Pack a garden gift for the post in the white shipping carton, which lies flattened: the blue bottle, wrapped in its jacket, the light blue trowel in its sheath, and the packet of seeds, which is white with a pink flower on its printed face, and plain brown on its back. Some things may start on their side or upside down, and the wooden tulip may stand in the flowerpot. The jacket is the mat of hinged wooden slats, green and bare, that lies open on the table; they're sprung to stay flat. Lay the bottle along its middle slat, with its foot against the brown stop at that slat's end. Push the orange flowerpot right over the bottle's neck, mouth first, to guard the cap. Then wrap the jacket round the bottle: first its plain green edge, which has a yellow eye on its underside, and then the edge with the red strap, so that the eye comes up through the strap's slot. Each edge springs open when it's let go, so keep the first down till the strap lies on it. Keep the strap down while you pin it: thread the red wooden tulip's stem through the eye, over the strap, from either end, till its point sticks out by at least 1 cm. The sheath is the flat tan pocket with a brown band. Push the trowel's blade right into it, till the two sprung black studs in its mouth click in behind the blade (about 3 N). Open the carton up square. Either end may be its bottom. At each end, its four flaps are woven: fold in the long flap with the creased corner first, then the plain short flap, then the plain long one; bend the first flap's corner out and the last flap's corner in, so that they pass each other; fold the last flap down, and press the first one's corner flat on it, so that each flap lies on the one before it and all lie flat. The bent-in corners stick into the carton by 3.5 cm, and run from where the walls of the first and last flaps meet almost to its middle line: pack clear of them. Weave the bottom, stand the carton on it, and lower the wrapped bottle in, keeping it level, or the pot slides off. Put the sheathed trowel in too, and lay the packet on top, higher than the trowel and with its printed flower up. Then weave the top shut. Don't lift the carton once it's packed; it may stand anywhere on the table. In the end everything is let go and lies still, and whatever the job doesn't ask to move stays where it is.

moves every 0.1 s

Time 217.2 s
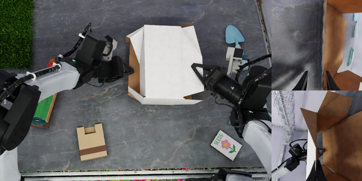C569 R553672341433525569536593501002 L507704349572565523567426498033

L520493505503501497500
L519496502502501497500
L518501500
L516502499
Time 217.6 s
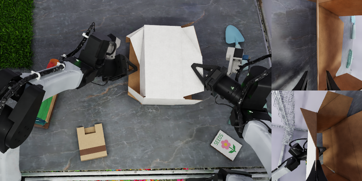C569 R553672341433525569536593501002 L510705351573564525566425497033

L511499497499502499500
L508495495499503499500
L506493493498503498500
L506493493498503499500
L507493493498503499500
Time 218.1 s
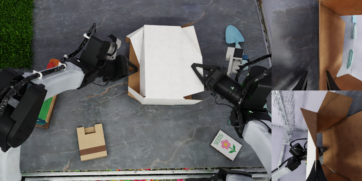C569 R553672341432525569536593501002 L510705351573564524567425497033

L507493492498503499500
L507493493499503498500
L507492494499503498500
L507492494499503498500
L508492494499503498500
L508492494499503498500
L508492494499503498500
L508492494499503498500
L508492494499503498500
L507492494499503498500
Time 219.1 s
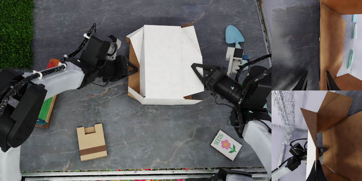C569 R553672341432525569536593501002 L510705350573564523566425498033

L506493495499503498500
L505494496
L504494497
L503495498
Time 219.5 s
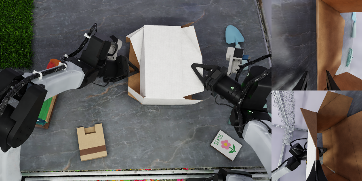C569 R553672341432525569536593501002 L511705350574564522566425498033

L503495498
L503495499
L503495499
L503495499
L503495499
L503495499
L503496499
L502496498
L501497498
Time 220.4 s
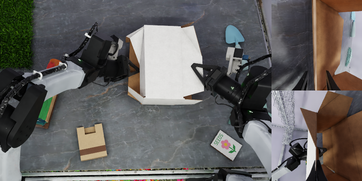C569 R553672341432525569536593501002 L512704349574563521565424497033

L501498499
L500498499
L501497499
L500497499
L501498499
L500498500
L500497500
L500497500
L500497500
L501497500501500500467
L501497500501500500467
L500497500501500500487
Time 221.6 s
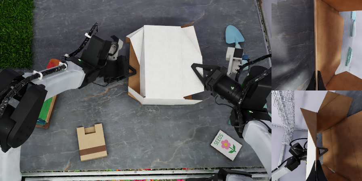C569 R553672341432525569536593501002 L512705349574564521566425497002

L501497500
L501497500
L501497500
L501497500
L501497500
L501497500
L501497500
L501497500
L501497500
L501497500
L501497500
L501498500
L500498500
L500498500
L500498500
L501498500
L501495497502499500499
L502493495503498499499
L502493493502498499499
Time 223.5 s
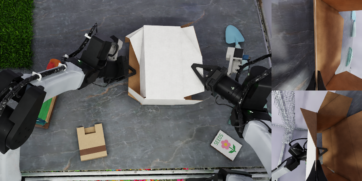C569 R553672341432525569536593502002 L511704349573564522566425497002

L503495492
R502501503499503501498 L504496492
R502501503498503501498 L505496491
R503502503498504501498 L505497489
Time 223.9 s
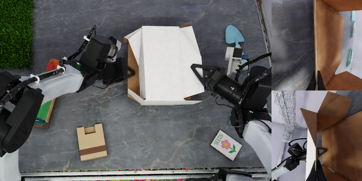C569 R553672340431524568537593504002 L510703348572564525567426497002

R503502504498504501498 L506497488
R504502504498505501498 L506497487500502498499
R504502504498505501498 L507498486500503498499
R505502505497505501498 L507500487499504498499
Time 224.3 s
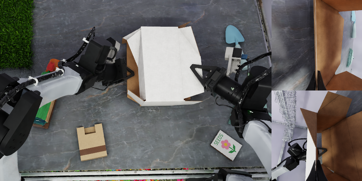C569 R552671340430524567537593505002 L510703347572565526567426498002

R505502505497506501498 L507503489497505498499
R505502506497506501498 L507503489497505498499
R505502506497506501498 L508503489497505498499
R505502506497506501498 L508503489497505498499
R505502505497506501498 L508503489497505498499
R505502505497506501498 L508503489497505498499
R505502505497506501498 L508503489497505498499
R505502505497506501498 L507503489497505498499
R505502506497506501498 L507503490497505498499
R505502506497506501498 L507503490497505498499
R505502506497506501498 L507503490497505498499
R505502506497506501498 L507503490497505498499
R505502505497506501498 L507503490497505498499
R505502505497506501498 L507503490497504498499
R505502505497506501498 L507503490497504498499
R505502506497506501498 L506503490498504498499
R505502506497506501498 L506503491498504498499
R505502506497506501498 L506503491498504498499
R505502505497506501498 L506503490498504498499
R505502506497506501498 L506502490498504498499
R505502506497506501498 L506503491498504498499
R505502506497506501498 L506503491498504498499
R505502506497506501498 L506503491498504498499
R505502506497506501498 L506502491498504498499
R505502506497506501498 L506502491498504498499
R505502506497506501498 L506502491498504498498
R505502506497506501498 L506503491498504498498
R505502506497506501498 L506503491498504498498
R505502506497506501498 L506503491498504498498
R505502505497506501498 L506502491498504498498
R505502506497506501498 L506502491498504498498
R505502506497506501498 L506502491498504498498
R505502506497506501498 L506502491498504498498
R505502506497506501498 L506502491498504498498
R505502506497506501498 L506502491498504498498
R505502506497506501498 L506502491498504498498
R505502506497506501498 L506502491498504498498
R505502506497506501498 L506502491498504498498
R505502506497506501498 L506502491498504498498
R505502506497506501498 L506502491498504498498
R505502506497506501498 L506502492498504498498
R505502506498506501498 L506502492498504498498
R505502506497506501498 L506502492498504498498
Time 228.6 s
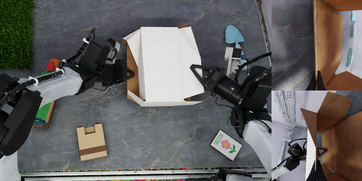C569 R552672340430524567536593505002 L510703347572565526567426498003

R505502506498506501498 L505501492498504498498
R505502506498506500498 L505501493499503498498
R505502506499506500498 L505501494499503498498
R505501506499505500498 L505500494499503498498
R505501506499505500498 L505500494499503498498
R505501506499505500498 L504500494499503498498
R505501505499505500498 L504500494499503498498
R505501506499505500498 L504500494499503498498
R505501506499505500498 L505500494499503498498
R505501505499505500498 L504500494499503498498
R505501505499505500498 L504500494499503498498
R505501506499505500498 L505500494499503498498
R505501506499505500498 L505500494499503498498
R505501506499505500498 L504500494499503498498
R505501506499505500498 L504500494499503498498
R505501506499505500498 L505500494499503498498
R505501506499505500498 L505500494499503498498
R505501506499505500498 L504500492499503498498
R505501506499505500498 L504500490499503498498
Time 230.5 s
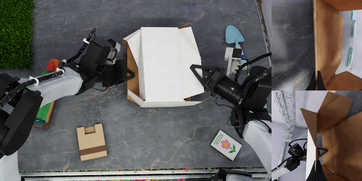C569 R552672340430524567536593504002 L510704346572565525567426498003

R505501505499505500498 L504500488499503498498
R505501506499505500498 L504500486499503498498
R505501506500505499498 L503499487
R505501506500505499498 L502498486
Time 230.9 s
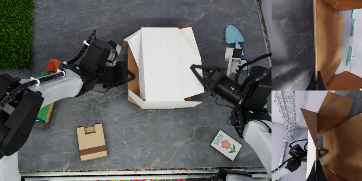C569 R553672340430524567535594503002 L510704345573564524566425498003

R504501505500505499498 L502498487
R504502505499505499498 L502498488
R504502505499505499498 L502498488
R504502505499505499498 L502498489
R504502505499505499498 L501498489
R504502505499505499498 L501498489
R504502505499505499498 L502498489
R504502505499505499498 L502498489
R504502505499505499498 L502498489
R504502505499505499498 L502498489
R504502505499505499498 L502498489
R504502505499505499498 L502498489
R504502505499505499498 L502498489
R504502505499505499498 L502498487
R504502505499505499498 L502498485
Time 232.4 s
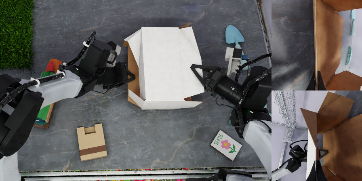C569 R553672340430524567535593503002 L511704344574563524565424498003

R504502505499505499498 L501498483
R504502505499505499498 L501498483
R504502505500505499498 L501498485
R503502505500504499498 L501497489
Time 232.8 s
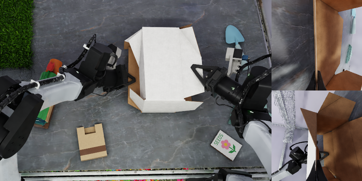C569 R553672340431525568535594502002 L511705342574563523565424498003

R503501505501504499498 L500497491
R503501505501503499498 L500497492
R503501505501503499498 L500497492
R502501505501503499498 L500497492
R502501505501503499498 L500497492
R503501505501503499498 L500497492
R503501505501503499498 L500497492
R503501505501503499498 L500496492
R502501505501503499498 L500497492
R503501505501503499498 L500497492
R503501505501503499498 L500497492
R503501505501503499498 L500496500501501501530
R502501504501503499498 L500495508500500500530
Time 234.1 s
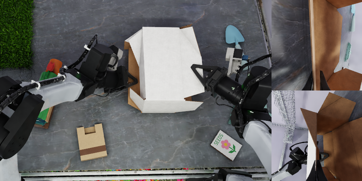C569 R553672340431525568535594502002 L514704338577562517563422497021

R502501505501503499498 L498496511501499501521
R502501505501504499498 L485498529504492504500
R502501505501504499498 L485498529506491504500
R502501505501504499498 L485498529507491503500
